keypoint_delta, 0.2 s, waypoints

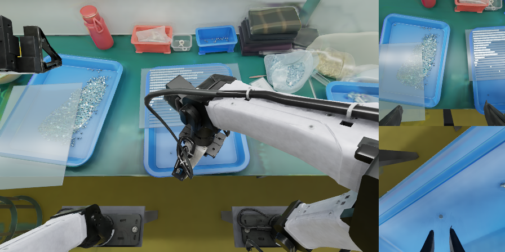R 30 507 154, -2 100 -5, -86 1 52, 15. L -274 241 226, 0 87 49, 100 -1 1, 92. Camera 552, 0 91 40, 100 0 0

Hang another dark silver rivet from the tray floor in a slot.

R500508497497500508503499501 L500500500500500500500500500
